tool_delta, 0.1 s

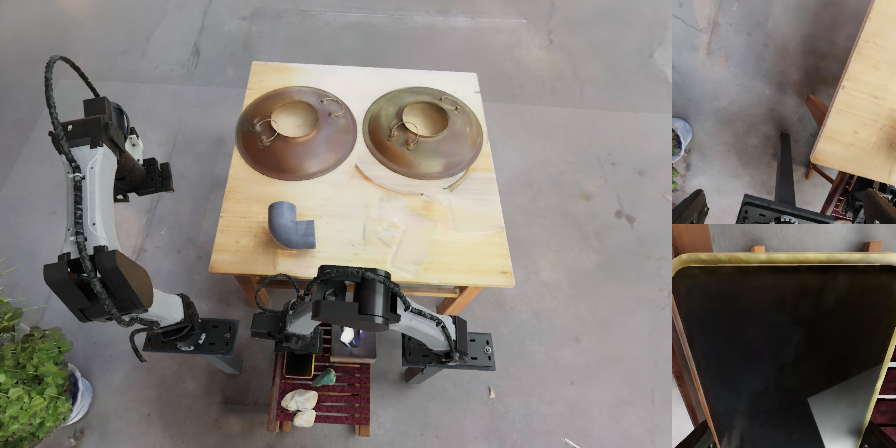R -86 1096 216, -1 100 0, 100 1 -5, 77. L -398 732 463, -5 98 19, 97 0 25, 92. Camera 1437, 1 88 47, 100 -1 0

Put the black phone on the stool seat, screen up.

R501506514498501501478 L500500500500500500501
